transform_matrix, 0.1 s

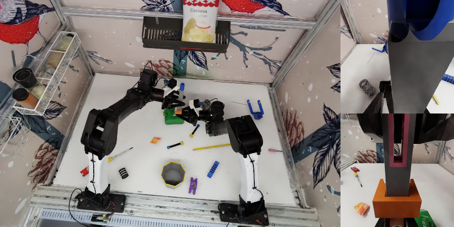R 418 -1 117, -1 100 1, 100 1 0, 16. L 426 -12 216, -1 -97 -24, -100 1 1, 33. Camera -92 14 935, 53 3 -85, 8 -100 1
right matrix: -0.003 1.000 -0.015 0.418 -0.014 0.015 1.000 -0.001 1.000 0.003 0.014 0.117; gripper: 0.016
left matrix: 0.008 -1.000 -0.012 0.426 -0.242 0.010 -0.970 -0.012 0.970 0.011 -0.241 0.216; gripper: 0.033

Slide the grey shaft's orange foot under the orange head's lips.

right matrix: 0.021 1.000 0.005 0.421 -0.012 -0.004 1.000 -0.005 1.000 -0.021 0.012 0.117; gripper: 0.000
left matrix: 0.020 -1.000 -0.007 0.426 -0.234 0.002 -0.972 -0.008 0.972 0.021 -0.234 0.217
